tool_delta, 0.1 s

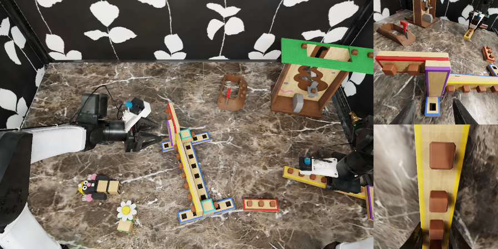R 413 693 230, -1 100 -2, 30 2 95, 31. L -95 615 356, 91 37 17, 24 -15 -96, 48. Camera 712, -1 85 53, 100 1 0

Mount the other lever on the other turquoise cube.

R507505471497500518469 L500500500500500500501
